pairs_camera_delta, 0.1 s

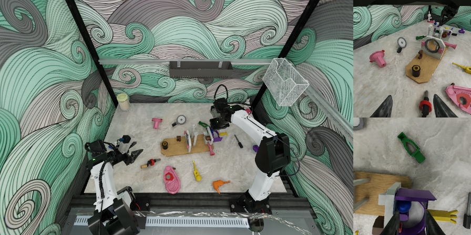R 238 61 897, -8 36 93, 97 -19 16, 34. L -202 154 745, 67 -26 69, 69 54 -47, 58. Camera 861, 0 -65 -76

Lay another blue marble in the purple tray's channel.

R: position x=+7 y=-24 z=-12 rotation rx=+1.5 ry=+0.6 rz=+1.8 grip=-1 | L: position x=+0 y=+0 z=+0 rotation rx=+0.1 ry=+0.1 rz=+0.0 grip=+1
